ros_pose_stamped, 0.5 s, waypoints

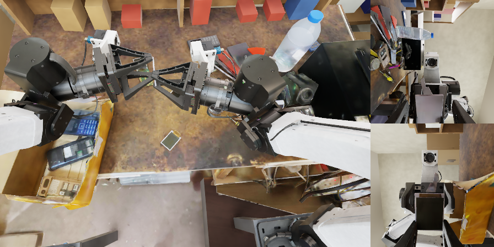R 329 -8 209, 35 94 -2, -2 -1 -100, 33. L 359 13 211, 17 -98 -1, 3 0 100, 57. Camera 86 -17 590, 36 -8 -93, -11 -99 4
right_pose: {position: {x: 0.3292, y: -0.0082, z: 0.2094}, orientation: {x: -0.701, y: 0.132, z: -0.119, w: 0.691}}
right_gripper: {position: 0.0334}
left_pose: {position: {x: 0.3592, y: 0.0127, z: 0.2109}, orientation: {x: 0.707, y: 0.073, z: 0.051, w: 0.702}}
left_gripper: {position: 0.0572}

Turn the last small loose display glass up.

right_pose: {position: {x: 0.3263, y: -0.0157, z: 0.2054}, orientation: {x: -0.739, y: 0.118, z: -0.155, w: 0.645}}
right_gripper: {position: 0.0308}
left_pose: {position: {x: 0.3569, y: 0.0414, z: 0.2132}, orientation: {x: 0.707, y: 0.068, z: 0.049, w: 0.703}}
left_gripper: {position: 0.0581}
